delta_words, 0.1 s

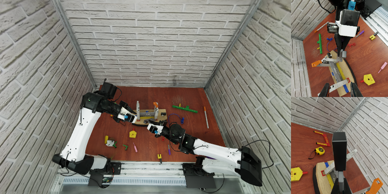R 41 663 325, -77 16 62, 41 -62 67, 5. L -58 556 308, 75 66 4, -40 50 -76, 31. Camera 915, 1 79 62, 100 -2 0

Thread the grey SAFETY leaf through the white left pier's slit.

R left 5 up 17 away 4 tipleft 3 close 5 L right 7 up 13 tipaway 7 cw 5 tipright 2 close 1
